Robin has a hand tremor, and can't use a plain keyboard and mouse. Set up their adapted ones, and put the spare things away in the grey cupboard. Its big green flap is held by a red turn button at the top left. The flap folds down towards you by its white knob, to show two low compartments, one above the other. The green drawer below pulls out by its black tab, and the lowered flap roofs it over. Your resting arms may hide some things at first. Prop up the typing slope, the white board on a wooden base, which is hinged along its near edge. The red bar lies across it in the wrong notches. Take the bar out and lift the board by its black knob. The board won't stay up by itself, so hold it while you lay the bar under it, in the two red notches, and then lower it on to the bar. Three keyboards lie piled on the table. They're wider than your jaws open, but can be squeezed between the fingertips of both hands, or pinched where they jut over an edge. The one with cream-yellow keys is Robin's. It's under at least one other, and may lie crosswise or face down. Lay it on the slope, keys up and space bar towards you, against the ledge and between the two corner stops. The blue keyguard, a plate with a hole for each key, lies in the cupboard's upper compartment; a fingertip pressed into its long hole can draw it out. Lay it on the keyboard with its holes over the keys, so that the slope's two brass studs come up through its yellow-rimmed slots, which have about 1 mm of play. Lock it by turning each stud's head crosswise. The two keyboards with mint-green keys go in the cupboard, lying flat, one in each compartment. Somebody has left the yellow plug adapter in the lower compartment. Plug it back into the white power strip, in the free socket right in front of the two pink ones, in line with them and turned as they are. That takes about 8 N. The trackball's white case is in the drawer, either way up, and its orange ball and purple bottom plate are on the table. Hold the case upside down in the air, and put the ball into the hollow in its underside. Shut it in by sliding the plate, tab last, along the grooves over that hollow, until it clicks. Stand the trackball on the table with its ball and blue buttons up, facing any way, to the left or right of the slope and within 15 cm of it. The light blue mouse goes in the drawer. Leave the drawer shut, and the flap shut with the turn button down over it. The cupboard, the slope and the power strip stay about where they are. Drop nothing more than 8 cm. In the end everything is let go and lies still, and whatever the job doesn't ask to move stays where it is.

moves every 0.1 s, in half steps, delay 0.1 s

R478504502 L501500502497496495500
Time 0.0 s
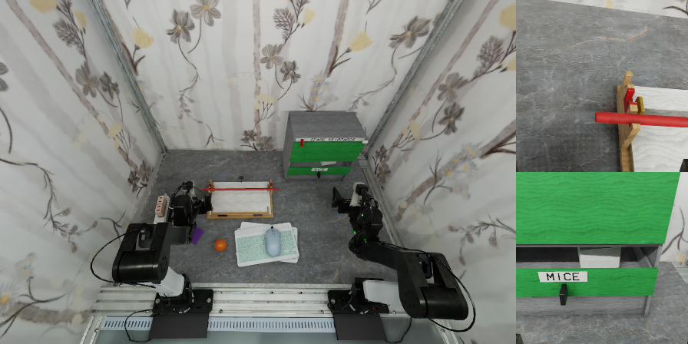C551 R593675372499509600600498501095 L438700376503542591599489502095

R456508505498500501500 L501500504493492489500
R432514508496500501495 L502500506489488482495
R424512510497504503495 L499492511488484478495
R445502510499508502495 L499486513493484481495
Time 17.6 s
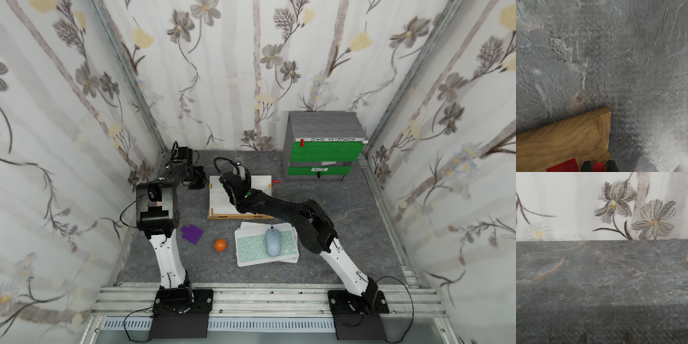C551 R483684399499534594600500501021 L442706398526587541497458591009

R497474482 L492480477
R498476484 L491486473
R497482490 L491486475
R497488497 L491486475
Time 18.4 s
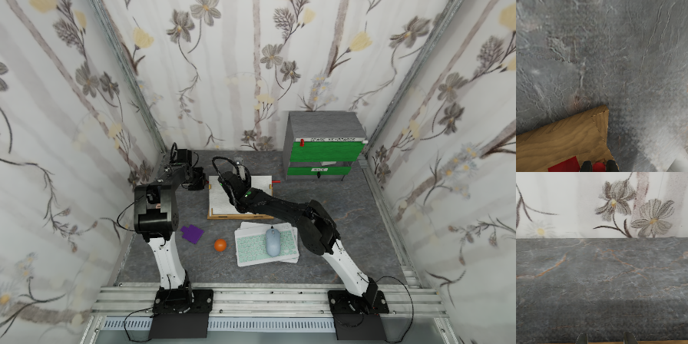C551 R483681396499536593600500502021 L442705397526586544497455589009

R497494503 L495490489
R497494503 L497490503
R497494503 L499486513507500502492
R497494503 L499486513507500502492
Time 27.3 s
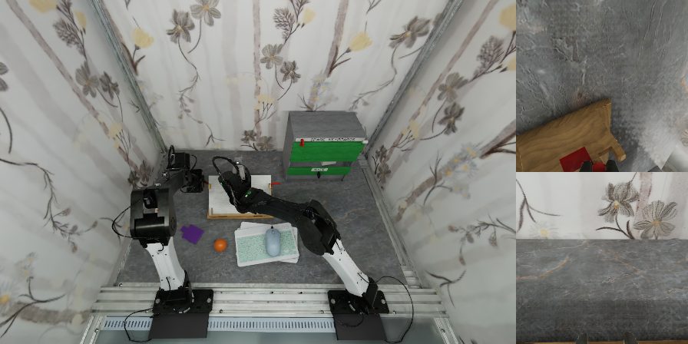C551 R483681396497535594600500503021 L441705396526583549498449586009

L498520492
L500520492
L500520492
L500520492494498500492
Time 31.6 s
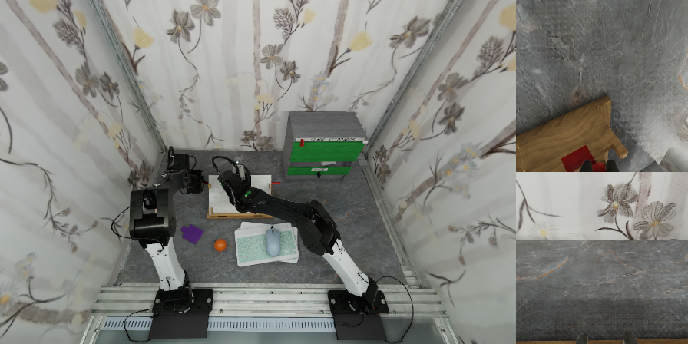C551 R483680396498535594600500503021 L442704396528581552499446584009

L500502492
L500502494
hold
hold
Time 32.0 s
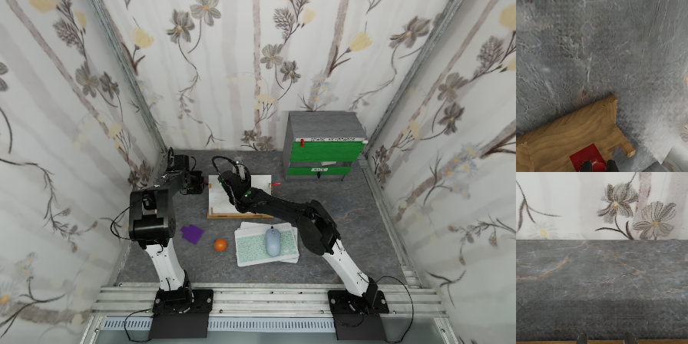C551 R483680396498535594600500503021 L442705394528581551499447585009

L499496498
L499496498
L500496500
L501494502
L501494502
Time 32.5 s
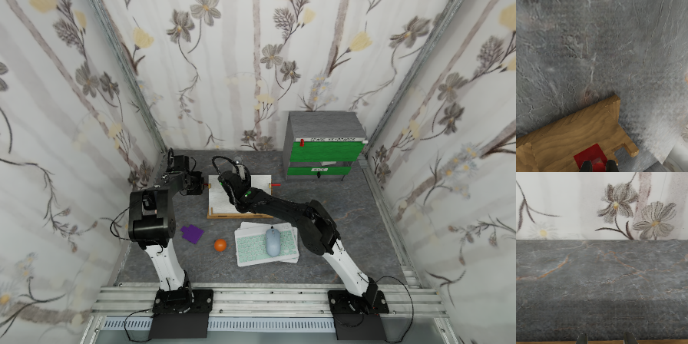C551 R483680397498535594600500503021 L442705394528581551499447585009

hold
hold
hold
hold
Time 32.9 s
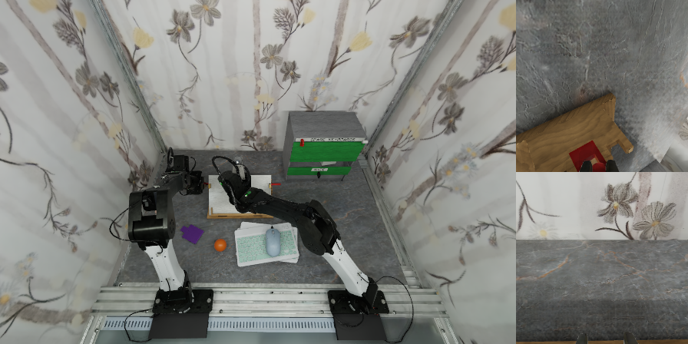C551 R483680397498535594600500503021 L442704394528581552499446584009

L500504500
L498506501498498501492
L498508501
L496510501
L497514503
L496518501
L498522501
L498526499
L496526501
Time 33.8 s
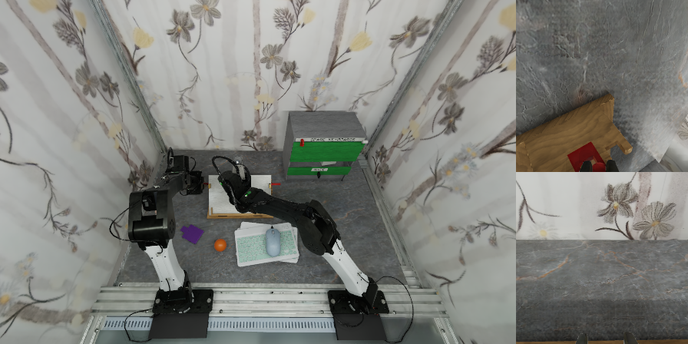C551 R483680397498535594600500503021 L442704394527580553499445584009

L497528503
L497528503
L498528501
L498530499494498502492
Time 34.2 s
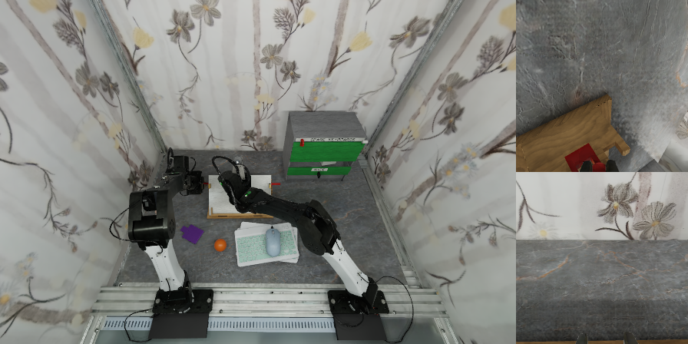C551 R483680397498535594600500503021 L441704395527580554499444583009

L498530499494498502492
L497530497494498502492
L498528499494498502492
L498528499494498500492
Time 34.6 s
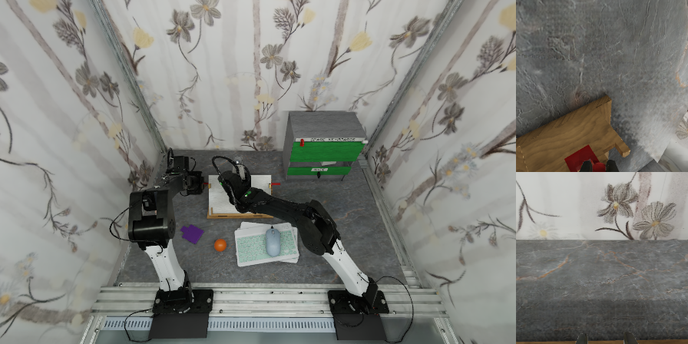C551 R483680397498535594600500503021 L441705395527579554499444583009

L499522496494498500492
L499512498
L498504499
hold
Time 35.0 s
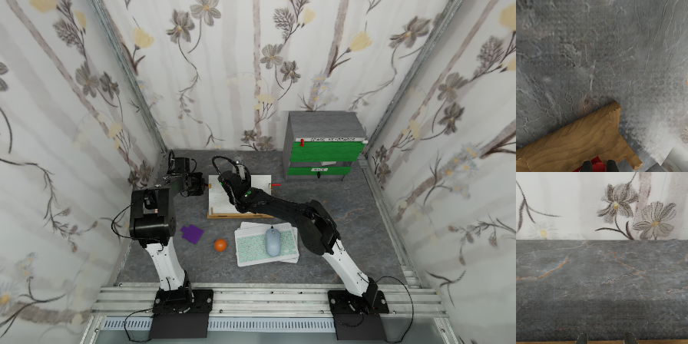C551 R483680397498535594600500503021 L442707395528580553498446584009

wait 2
L498502499499498502527
L498502499499498502527
L499502498499498502521
hold
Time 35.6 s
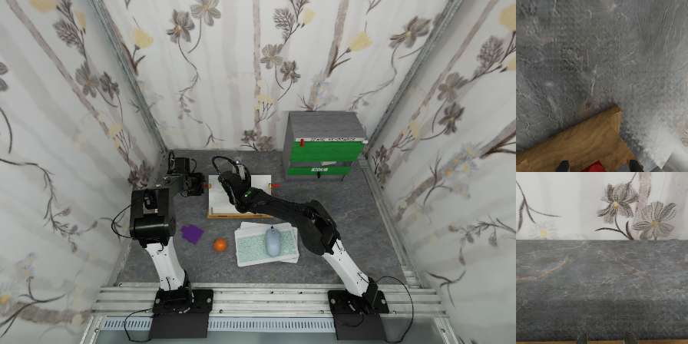C551 R483680397498535594600500503021 L441708395526581553498446584035

L504500499
L505500497
L504500499
L504498499
hold
R502504506 L498486492
R503508510500502500500 L493474483
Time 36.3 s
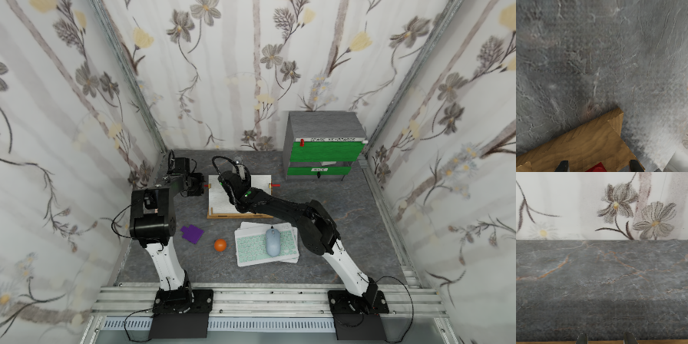C551 R483680397498535594600500503021 L441708395526581552498446584035

R503518520 L490462478
R503526526 L489448474
R502536532 L488444485506502500500
R500540533 L492452492508502500500
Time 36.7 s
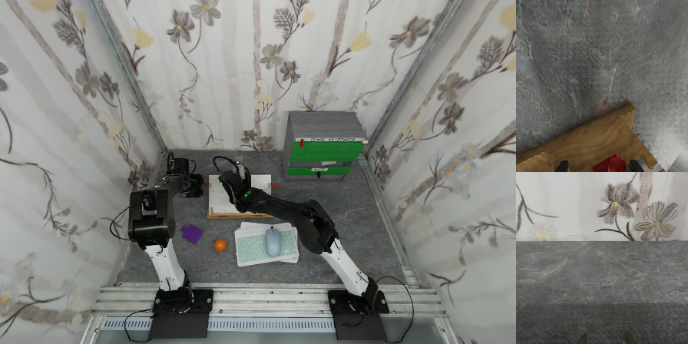C551 R483682399498534594600500502021 L440707391526583550497449586035

R500544533 L497468497506504500500
R499542529 L499474498506504500500
R500536523 L498474501508504500500
R500530516 L499472502508504500500
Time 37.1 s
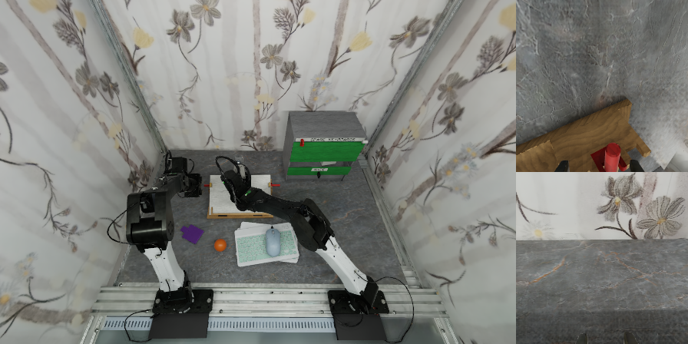C551 R483688404498534594600501502021 L439705391525583550497449586035

R501526512 L499474502508504500500
R501524510 L499480502506502498500
R501526510 L501490502
R502522508
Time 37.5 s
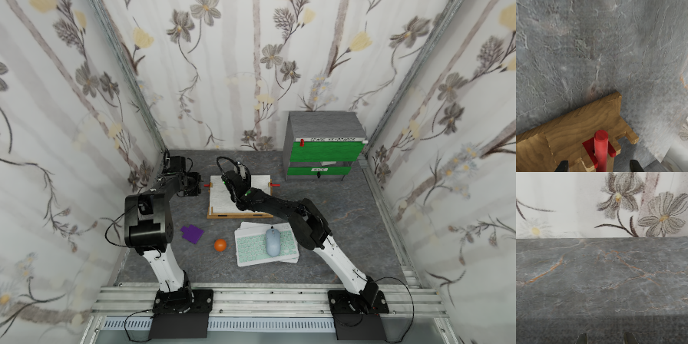C551 R482691406498534594600501502021 L439702391526581552498446584035

R502522508
R502522508
R502520506
R501518504
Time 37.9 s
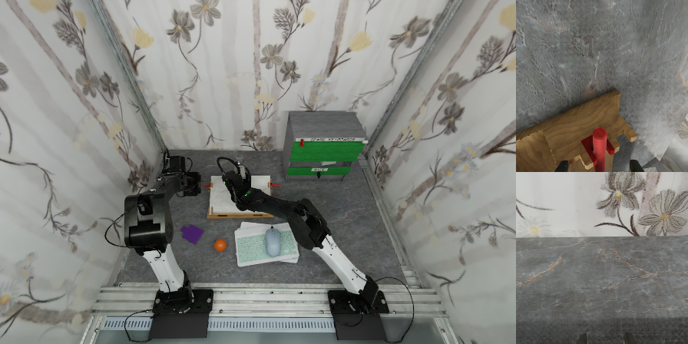C551 R482693407498534594600501502021 L439702391527581552498446584035

R501514502
R502514501
R502512501
R502512501
R502512499
R502510499
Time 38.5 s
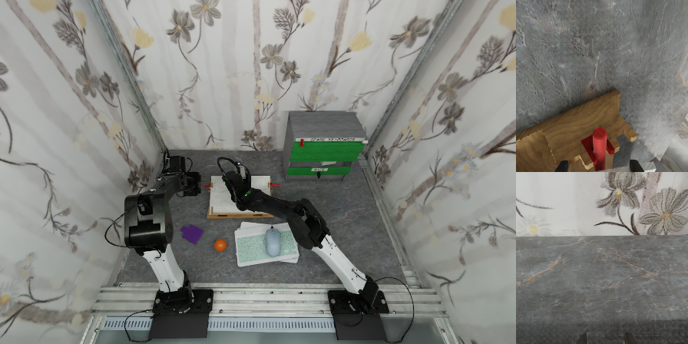C551 R482694408498534594600501502021 L439702391527581552498446584035

R501508498
R501506498
R501508498
R501506498
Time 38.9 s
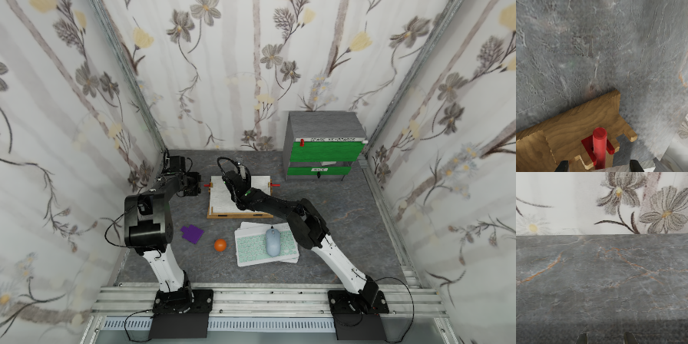C551 R482694408498534594600501502021 L439702391527581552498446584035

R501508498
R501506498
R501506498
R501506498
R502506499
R502506499
R502506499499502496524
R502506499499502496524
R504510499499502496515
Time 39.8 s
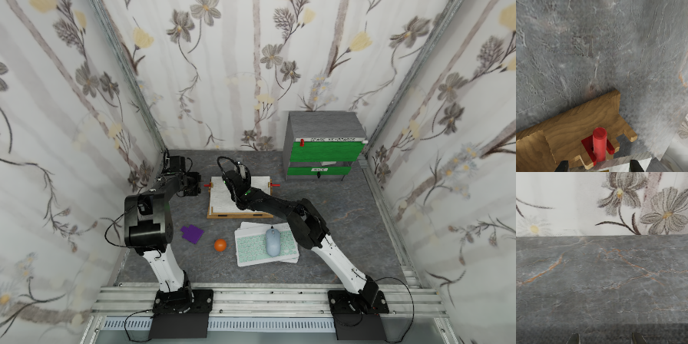C551 R482691408497533594600503502044 L439702391527581552498446584035

R509526496496502493500
R509528496496502493500
R509528496496502493500
R509528496496502493500
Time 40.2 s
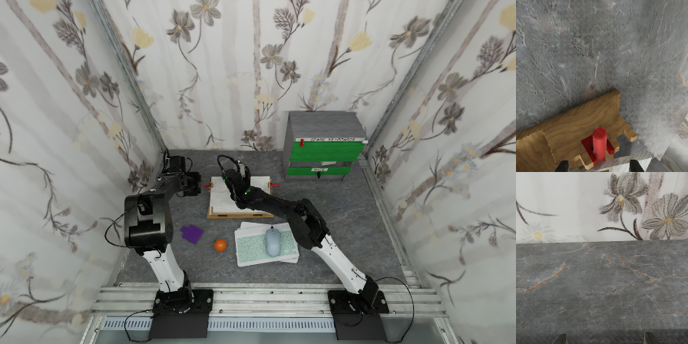C551 R482691408497533594600503502044 L439702391527581552498446584035

R509524496496502493500
R508516498
R506506498
hold
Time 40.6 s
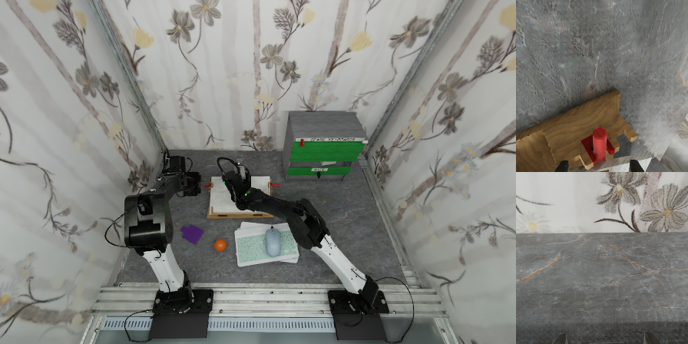C551 R482695408498535594600501502044 L439702391527581552498446584035

hold
hold
hold
hold
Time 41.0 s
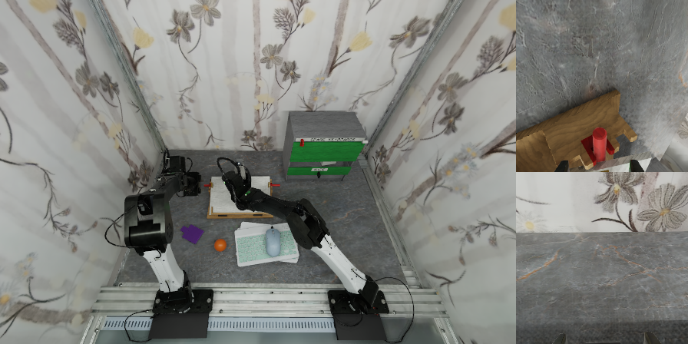C551 R483695408499535594600500501044 L439702391527581552498446584035

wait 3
R501496502
R500496500
R498480476 L498494492501506504500
R495462450 L496490485502512508500
R496456453 L496490485502512508500
R495430458504498507500 L498484469503522512505
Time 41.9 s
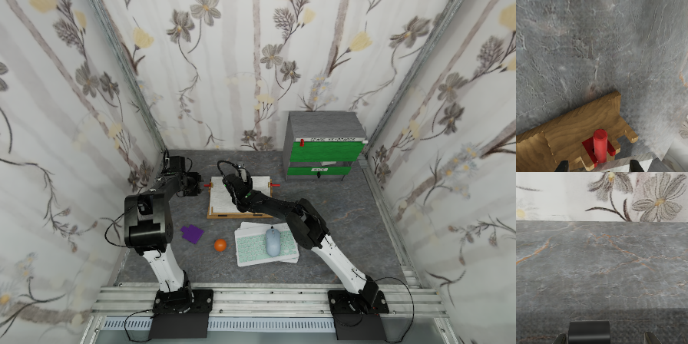C551 R485698405501537593600496501044 L439702391527581552500446584035

R500428467505498511500 L501476456505530513505
R534430472505500511500 L505468441507540519508
R555426475505502513500 L511460431510548522505
R571426479506502515500 L516462434509548520507
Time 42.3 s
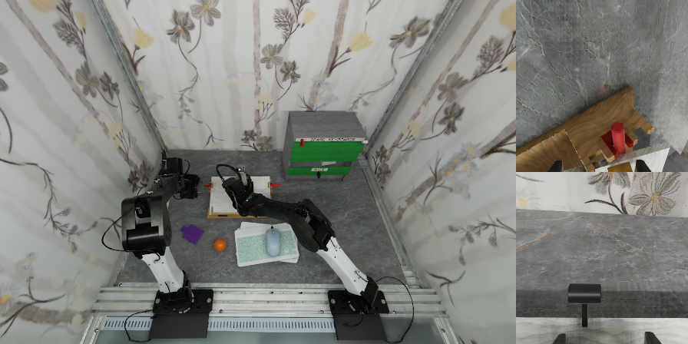C551 R487697398501540592600493502044 L438701386527582550513445583043

R571420486509500518500 L517470438509546518505
R577424494509500520500 L516478442507542517500
R554434500509498518500 L512486451504532514500
R549442499509496518495 L514484453504532514505
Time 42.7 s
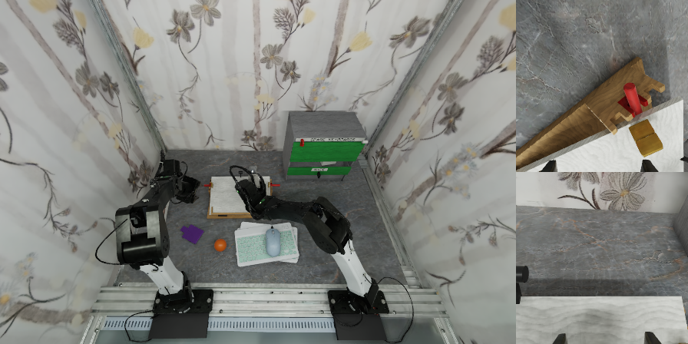C551 R502694394503541591600493500044 L439697379529583548534444576049

R549448497508492516495 L514482451505532513505
R567454495505492513500 L517480446505536513500
R545446498508492514500 L517480454505530511500
R549442506510494516500 L517482454505530511500
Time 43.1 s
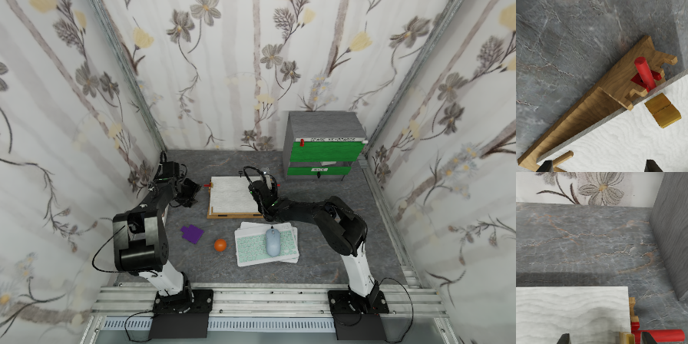C551 R513694392504542591600493499040 L440696374530584545547446570053

R551448505510492514500 L518484452505532513500
R566456501507492513500 L521486445505536513500
R547456504507492513500 L519484454505530511500
R550454508510492514500 L521486455505532511509
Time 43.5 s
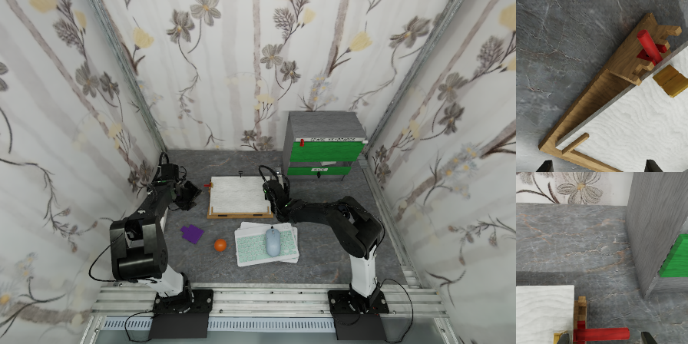C551 R526694392504543590600494499040 L441695369531585543558447562053

R550456508510490514500 L523486453505534511509
R563462504507490511500 L525488446505538513505
R545458507509492512500 L523488453505532511500
R546456511511492512495 L523488453505532511505
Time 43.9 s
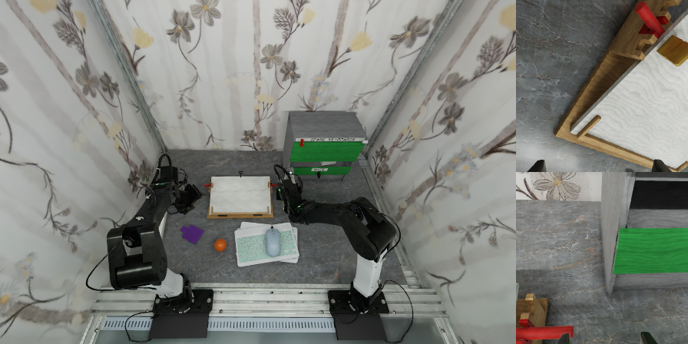C551 R538694392504544590600495498040 L441694364531586541568450553062

R548460510511490512495 L525490452505534511505
R560466509509488510500 L527490445505536513500
R546462511509490510500 L525490452505532511500
R547460514511490510500 L525490452505532513500
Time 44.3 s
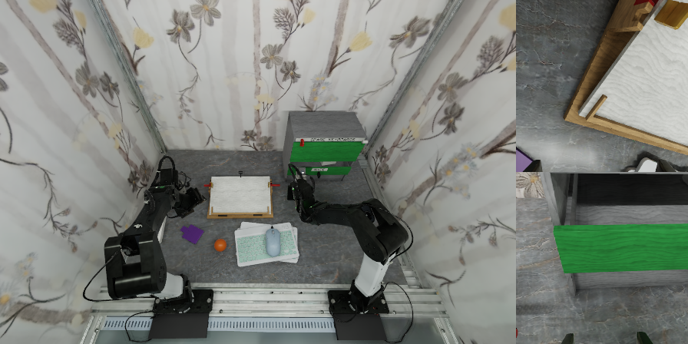C551 R550695393504545589600496498035 L443693359532586540577452542067

R545464515511488510500 L523492453505534513500
R557470514510488508500 L523496446504536515500
R545468515510490508500 L519496454504530514500
R544466519512488507500 L518496452504530514509
